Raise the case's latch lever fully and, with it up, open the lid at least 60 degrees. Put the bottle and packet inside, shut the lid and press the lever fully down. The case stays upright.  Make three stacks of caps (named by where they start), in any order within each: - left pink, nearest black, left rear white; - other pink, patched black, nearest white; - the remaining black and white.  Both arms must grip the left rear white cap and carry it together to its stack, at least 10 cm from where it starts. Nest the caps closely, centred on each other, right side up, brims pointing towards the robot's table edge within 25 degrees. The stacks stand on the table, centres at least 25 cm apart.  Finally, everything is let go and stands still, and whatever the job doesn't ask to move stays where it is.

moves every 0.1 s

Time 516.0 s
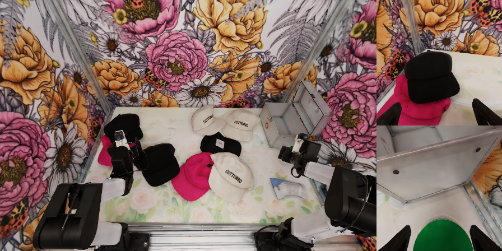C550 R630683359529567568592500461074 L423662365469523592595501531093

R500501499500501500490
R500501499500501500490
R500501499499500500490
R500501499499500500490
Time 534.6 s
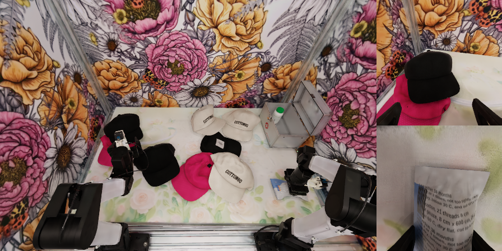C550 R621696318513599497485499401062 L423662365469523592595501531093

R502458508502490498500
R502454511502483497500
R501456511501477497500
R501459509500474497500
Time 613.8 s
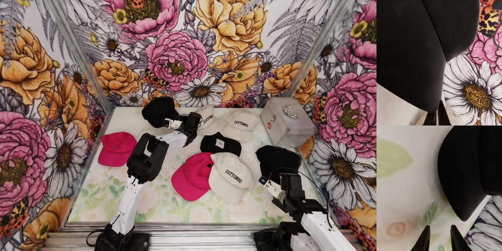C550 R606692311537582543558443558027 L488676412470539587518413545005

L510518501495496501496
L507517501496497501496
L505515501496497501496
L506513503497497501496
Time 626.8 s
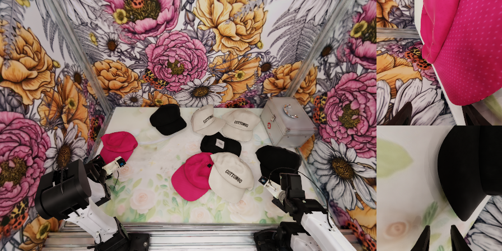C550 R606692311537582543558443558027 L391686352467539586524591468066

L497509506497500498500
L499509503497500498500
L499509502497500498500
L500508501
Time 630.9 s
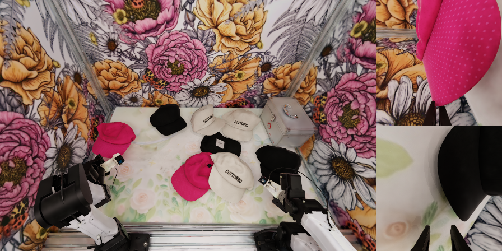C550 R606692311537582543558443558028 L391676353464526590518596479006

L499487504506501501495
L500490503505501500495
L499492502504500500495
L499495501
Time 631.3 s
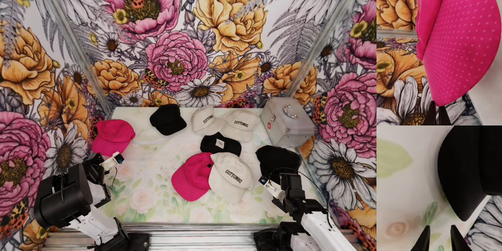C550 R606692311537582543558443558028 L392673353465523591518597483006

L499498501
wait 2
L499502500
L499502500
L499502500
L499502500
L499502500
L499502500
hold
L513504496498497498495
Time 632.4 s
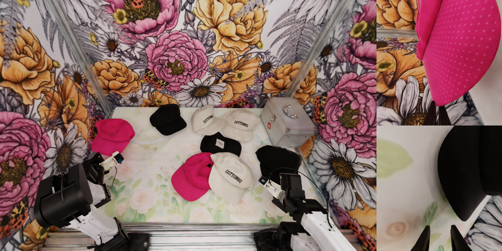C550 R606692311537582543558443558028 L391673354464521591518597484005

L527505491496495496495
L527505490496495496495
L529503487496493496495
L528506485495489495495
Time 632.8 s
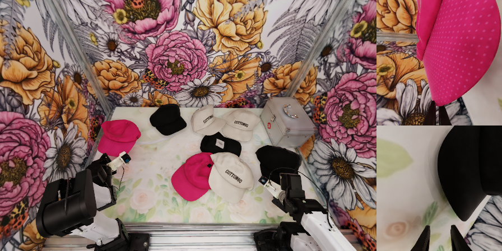C550 R606692311537582543558443558028 L401673352463525590521596482005

L533509482493488494495
L535511480493488494495
L530513477492485494495
L528516475490484494496
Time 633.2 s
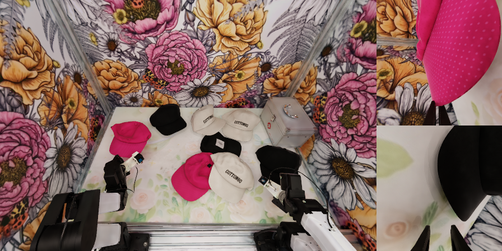C550 R606692311537582543558443558028 L415673350462529588526595480005

L526516474490483494496
L521515474491483495496
L516512478492484496496
L511507482494485498496
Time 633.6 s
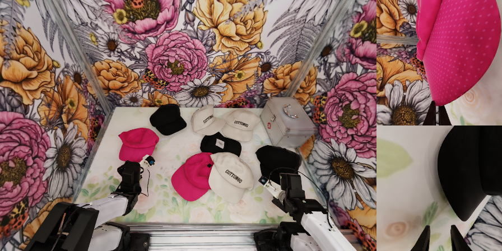C550 R606692311537582543558443558028 L428677344457540581534590474005

L503503486496487499496
L502501488497489500496
L502500489498490500496
L506499491499493500496
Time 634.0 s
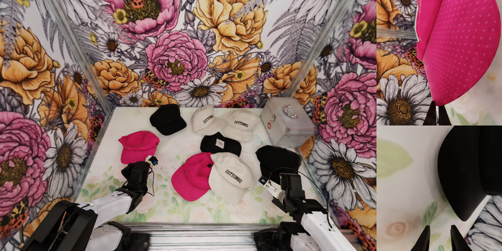C550 R606692311537582543558443558028 L431679342452543576537589473005

L505498492499494500496
L503499492499494501496
L503499493498494501496
L504498493499494501496
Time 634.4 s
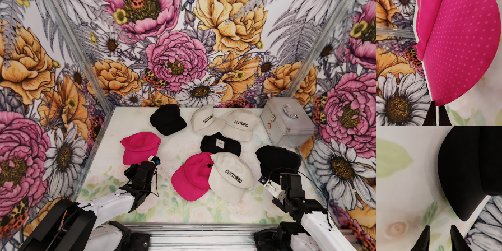C550 R606692311537582543558443558028 L434679341451545575540588474005

L504499493498495501496
L501499494499496502496
L497499495499496503496
L496498496499496503496
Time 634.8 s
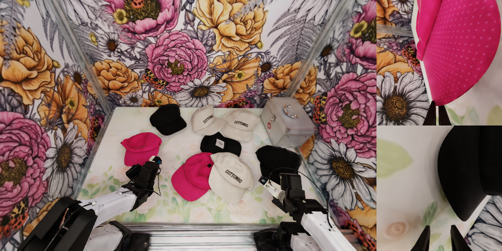C550 R606692311537582543558443558028 L435679340450546573542587474005

L497497497499497503496
L497496497500498503496
L498496497500498503496
L498497498500499503496
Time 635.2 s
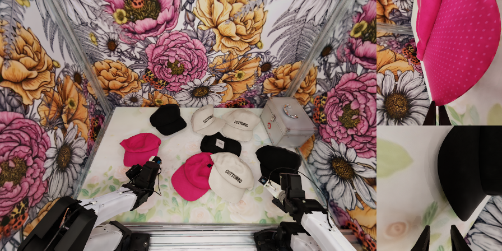C550 R606692311537582543558443558028 L435679340448546572541587474005

L498497499
L499497500
L499498500
L500498500
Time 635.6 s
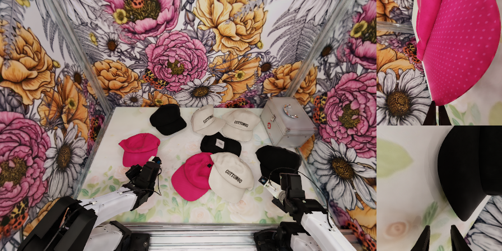C550 R606692311537582543558443558028 L434679339447545572540588474005

L501498501
hold
hold
hold
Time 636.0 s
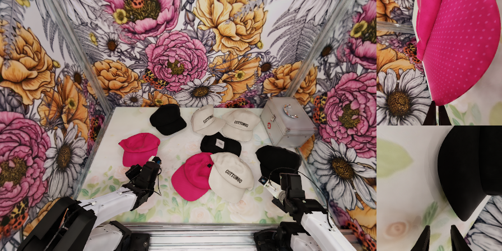C550 R606692311537582543558443558028 L434679339447545572540588474005

L501506500
L501512500
L501515499
L499518497
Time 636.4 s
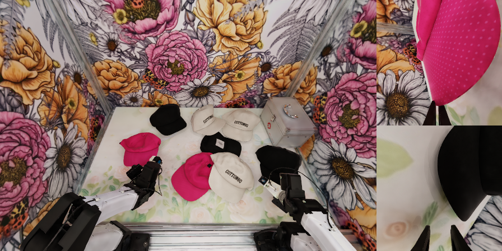C550 R606692311537582543558443558028 L435680340447545572540588475005

L498518496
L498517496
L498516496
L498515496
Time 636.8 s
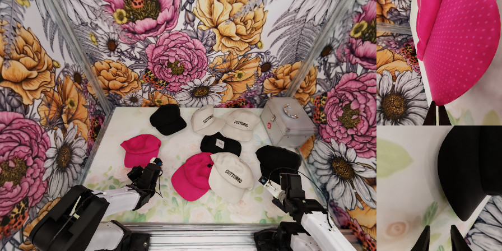C550 R606692311537582543558443558028 L435684340447545572540588475005

L498515496
L498514496
L498511495
L498509495
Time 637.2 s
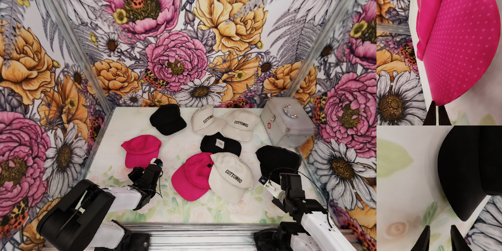C550 R606692311537582543558443558028 L435685340448544573540588475005

L498508495
L497508494
L497509493
L497509493
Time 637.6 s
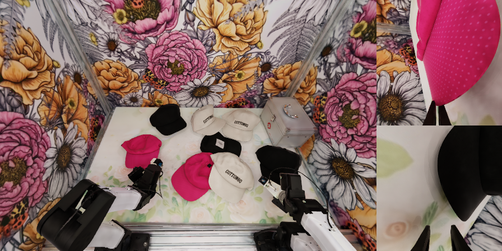C550 R606692311537582543558443558028 L435686340448544573540588475005

L497508494
L498504497
hold
hold
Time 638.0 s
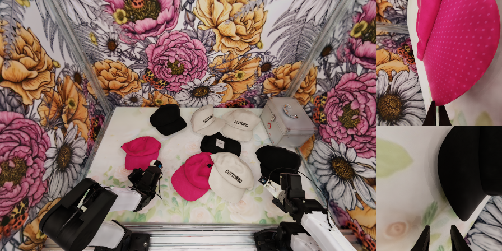C550 R606692311537582543558443558028 L434687339447545572540588474005

hold
hold
R494489507499503504539 L500504500499499499521
R489477515498505509539 L500507501498499498521
R487473519498506510521 L500507501497499498515
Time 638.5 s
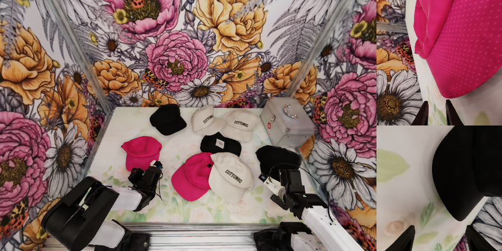C550 R605688314535584541561446558066 L434688339447546571540588473024

R485470521498508512500 L503508500496500497500
R483473516496509514500 L507509500495500495500
R482470517495510516500 L509512498494501494500
R485478511496508513500 L508511499494501495500
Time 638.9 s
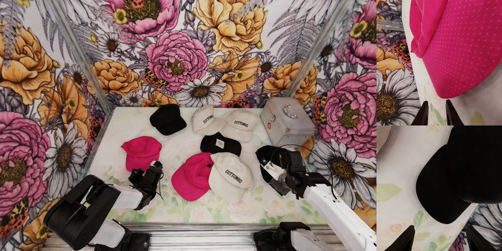C550 R601677323528588538571454554066 L434690338447548570542586472024

R484479509495508513500 L512508493495501496500
R482479508494508514500 L515503490496501496500
R480471514494509516500 L518499487497501496500
R483477511495508513500 L511497489498499497500
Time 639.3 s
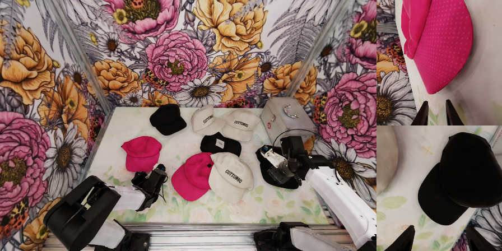C550 R597668329519592534579465550066 L439692335450552569544584469024

R480472513494509516500 L510479498500495491500
R475465517491511520500 L512463505500492486500
R471453526491513524500 L517446512501491479500
R468449528491514525500 L519444511499491476500
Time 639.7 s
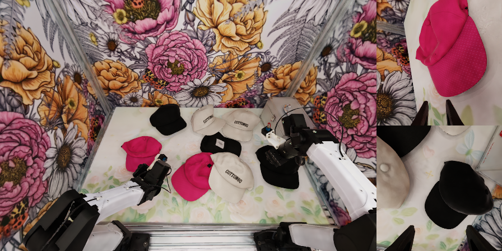C550 R591654341506595531588480543066 L445677340455554571559578479024

R468456522489515526500 L517452504494492477500
R467461519487515527500 L514457500491492477500
R468474517486515527500 L514462499491492477500
R468484517486514526500 L514465499493492476500
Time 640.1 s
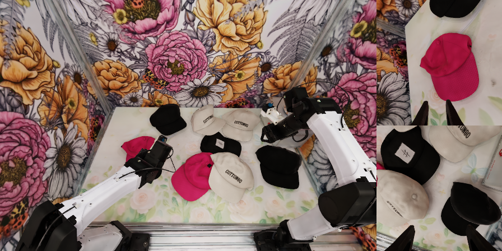C550 R582640353486595527594504533066 L451660346463563568578561485024

R476494508487511521500 L510479495493494482500
R476502512488511521500 L511485497493494481500
R475506518489512523500 L514487500493494480500
R480506516492511518500 L512489501494495483500
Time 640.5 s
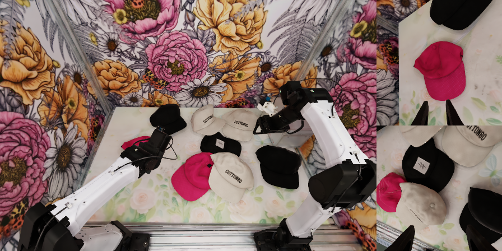C550 R576640359471593520594524523066 L455652348471570565588546490024

R480512519492511518500 L514489503496495482500
R479516522493511519500 L514492503496494481500
R480517525495510518500 L513492504496495483500
R480523528495510518500 L514491506498495482500
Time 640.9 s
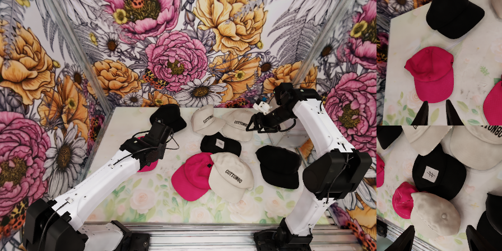C550 R570645365459589518591539512066 L459649350479574564595531496024

R480526529496511519500 L515491506498495481500
R480529528495511519500 L515492506498495481500
R479532530495511520500 L517492508498495480500
R478531532495511520500 L517492508499494480500
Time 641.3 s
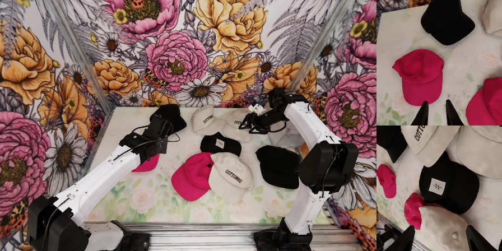C550 R565654373447583519584553502066 L463648353487576563599515502024

R479530531496510519500 L517493508499495480500
R478530532496510520500 L518493510500495480500
R477530531496510520500 L519492511500494479500
R478529530496509520500 L519491512501494479500
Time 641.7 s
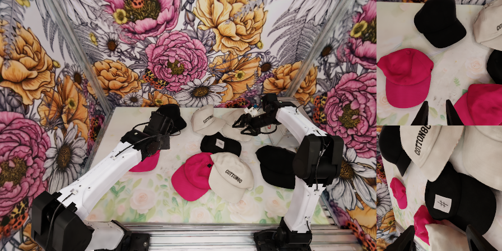C550 R561664382437574522574566491066 L467648356496578563600499508024

R477529531495509520500 L520491513501494479500
R476529531496509520500 L519491513501495478500
R475529529496509520500 L519491513502495479500
R474529528496509520500 L521491515502494476500
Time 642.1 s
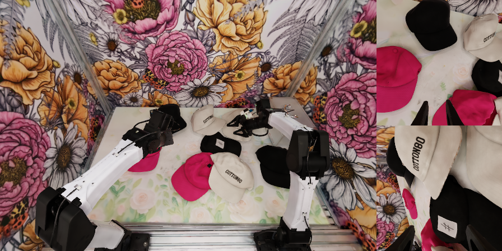C550 R556674391428564526561577481066 L472647359505577564597481515024

R474529530496508520500 L525491517502493474500
R480519523497506515500 L526493519502492472500
R486509513498503511500 L527494520502492471500
R491499505500501507500 L527494520503492470500
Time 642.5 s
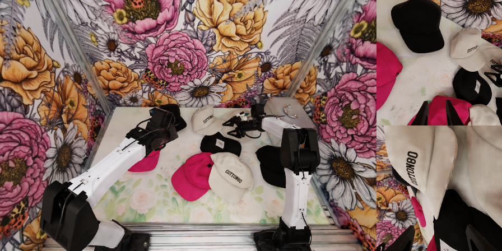C550 R552681397423556530550583474066 L479647364517572567588458523024

R493497502501500505500 L527497520503492470500
R494500499500499503500 L526502519502492471500
R494501498499499503500 L526505519502492471500
R495501498 L527506519502493470500
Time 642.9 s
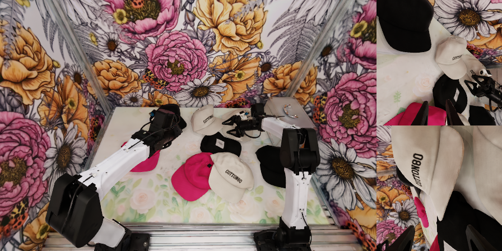C550 R551680398421554531548584475066 L485650370527565571571437531024

R496502498 L528505519503493470500
R498503498 L529506519503493470500
R499503499 L529507520504493470500
R500503499 L530510519504493470500
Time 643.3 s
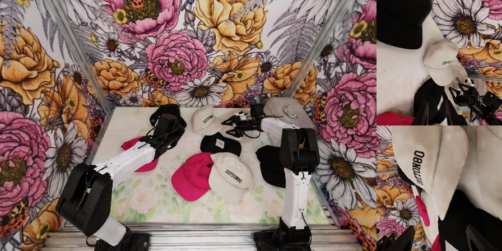C550 R550680397421553530547585475066 L491656376534556576548421537024

R500503500 L531513519505494470500
R500503500 L531516519505494470500
R500502500 L529515519506494470500
R500502500 L523505514506496477500
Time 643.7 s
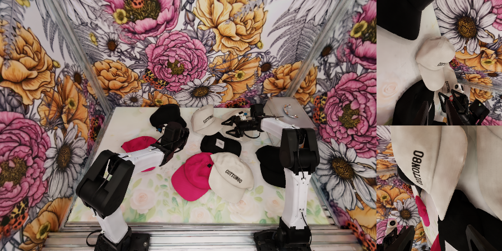C550 R550680397421553530547585475066 L498667380539546580524411540024

R500502500 L520501512506496479500
L518497512506496481500
L516502511505496483500
L513508509503497486500
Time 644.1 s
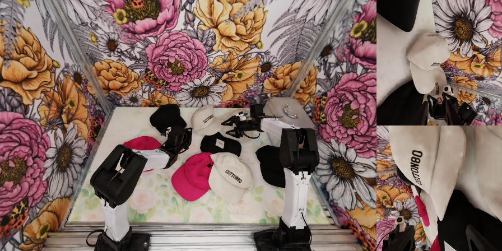C550 R550680397421553530547585475066 L503669384541537583508407537024

L509502506503499490500
L508500505503499492500
L508500504503500493500
L509504503502500493500
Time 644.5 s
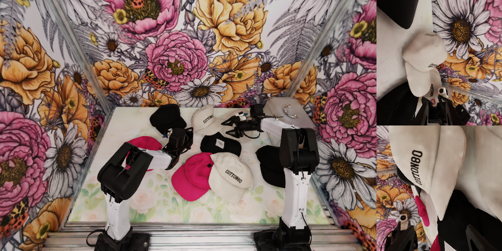C550 R550680397421553530547585474066 L504670386542531585498406535024

L509507503501500494500
L509505503501500494500
L509504503502500494500
L508501503502500495500
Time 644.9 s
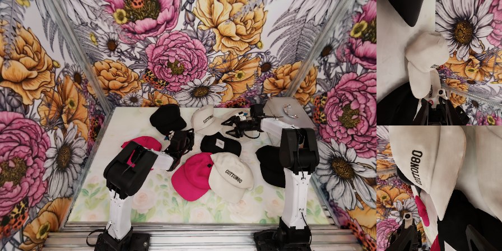C550 R550680397421553530547585474066 L506674386541529586492407535024

L507499503502501496500
L506496502502501498500
L506496502
L506497501
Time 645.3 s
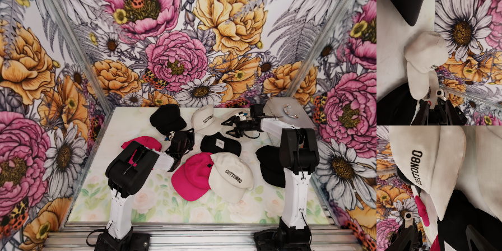C550 R550680397421553530547585474066 L506674387541527587490407534024

L506498501
L506498501
L504498501
L503497501
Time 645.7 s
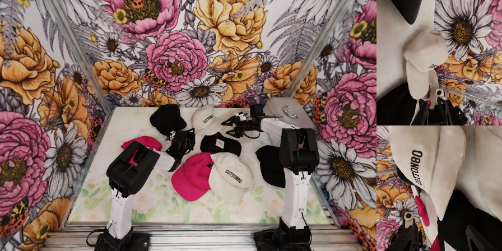C550 R550680397421553530547585474066 L507674387541527587490406534024

L502498500
L502499500
hold
hold
hold
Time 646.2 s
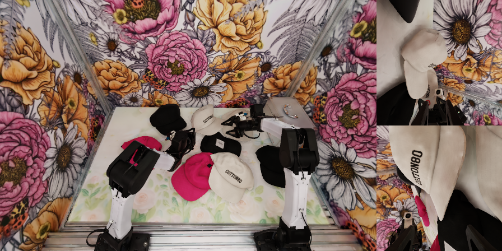C550 R550680397421553530547585474066 L507673387542526587489406533024

hold
hold
hold
R492501503
R485502505500500501500
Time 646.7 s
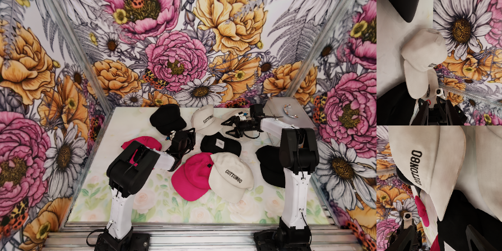C550 R549681397421553529547584474066 L507673387542526587490406533024

R484502506
R484500509
R488496511
R490494512
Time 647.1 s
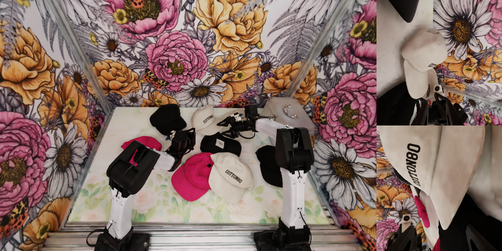C550 R544682398420553528547584474066 L507673387542526587490406533024

R493494509
R494495508
R494496508
R493497508
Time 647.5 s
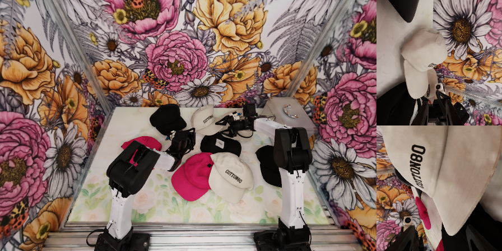C550 R542682399420553528547584474066 L507673387542526587490406533024

R491497508
R492497507
R495497506
R498498505
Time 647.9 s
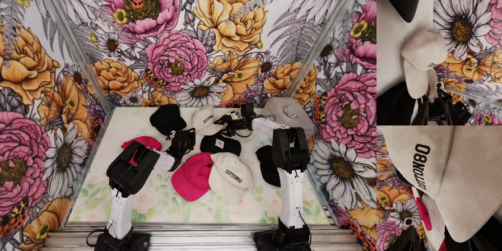C550 R539682400420553529547584474066 L507673387542526587490406533024

R500498504
R500498504
R500498504
R500498504
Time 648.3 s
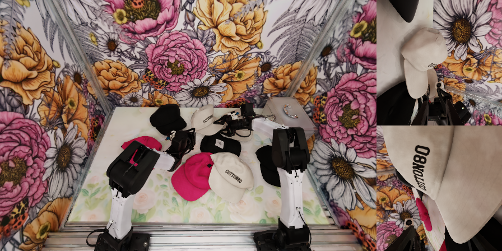C550 R539682400420553529547584474066 L507673387542526587490406533024

R500497503
R500498502
R500498501
hold
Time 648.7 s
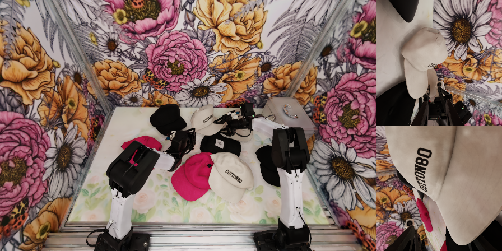C550 R539681401420553530546585474066 L507673387542526587490406533024

hold
R500499500500500501491
R500499500500500501491
R500499500500499500482
R500500499500499500482
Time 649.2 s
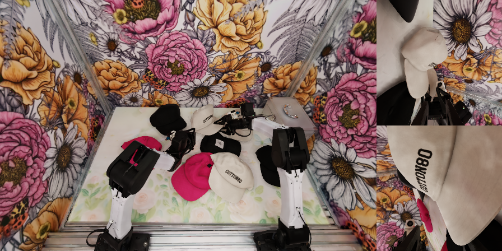C550 R539681401420552530546585475048 L507673387542526587490406533024

R500500499500499500482
R500501498499499500482
R500501498499499500482
R500501498500499500482
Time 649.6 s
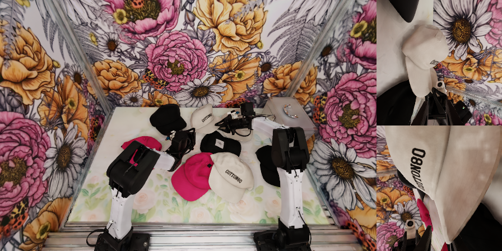C550 R539681401420553530546585474020 L507673387542526587490406533024

R500501499500499500484
R500500499500499500488
R500500499500500501491
R500500499500500501495
